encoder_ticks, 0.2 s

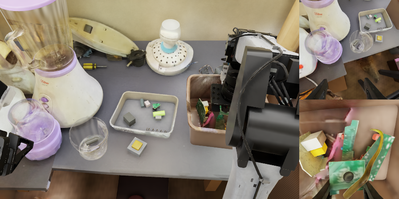R joints -15 113 83 -60 1 -7, 358 -234 66, 1 -1 -100, -14 -99 1, 48. L joints 51 64 60 -74 39 68, 205 228 215, 59 -25 -77, -36 -93 2, 59. Camera -57 -20 665, 62 -2 -78, -3 -100 0
1882,3334,2998,1369,2058,1971,48,2631,2772,2731,1210,2487,2816,59

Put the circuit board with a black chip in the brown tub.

1876,3345,2981,1376,2052,1965,44,2631,2772,2731,1210,2487,2816,59
